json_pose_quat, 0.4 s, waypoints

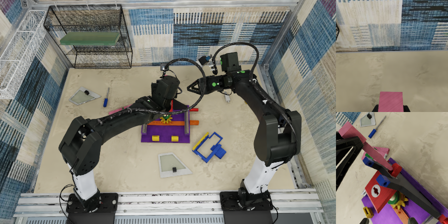R 421 -105 215, 25 81 -54, 61 -56 -56, 35. L 451 7 229, 93 -3 -37, -4 -100 -1, 18. Camera -102 -11 898, 51 1 -86, -1 -100 -2
{"right": {"position": [0.421, -0.105, 0.215], "rotation": [0.404, -0.843, -0.238, -0.262], "gripper": 0.035}, "left": {"position": [0.451, 0.007, 0.229], "rotation": [0.008, 0.829, -0.018, 0.560], "gripper": 0.018}}

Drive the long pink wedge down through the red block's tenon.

{"right": {"gripper": 0.036}, "left": {"position": [0.452, 0.007, 0.233], "rotation": [0.011, 0.825, -0.014, 0.565], "gripper": 0.000}}
